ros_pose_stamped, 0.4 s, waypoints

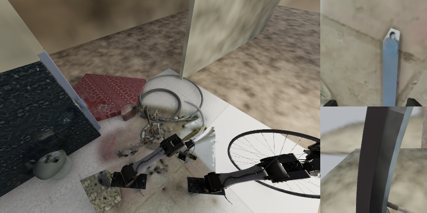R 203 -816 639, 70 -63 33, 33 -14 -94, 19. L 279 -167 71, 7 -22 -97, -90 40 -15, 72. Camera -120 32 1276, 62 4 -78, 6 -100 0
right_pose: {position: {x: 0.2029, y: -0.8159, z: 0.6395}, orientation: {x: -0.202, y: 0.540, z: -0.726, w: 0.375}}
right_gripper: {position: 0.0195}
left_pose: {position: {x: 0.2793, y: -0.1671, z: 0.0713}, orientation: {x: 0.535, y: -0.837, z: 0.112, w: 0.033}}
left_gripper: {position: 0.0716}

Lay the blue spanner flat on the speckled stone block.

right_pose: {position: {x: 0.1934, y: -0.8193, z: 0.6401}, orientation: {x: -0.177, y: 0.529, z: -0.750, w: 0.355}}
right_gripper: {position: 0.0000}
left_pose: {position: {x: 0.2596, y: -0.1500, z: 0.0508}, orientation: {x: 0.530, y: -0.843, z: 0.076, w: 0.051}}
left_gripper: {position: 0.0724}
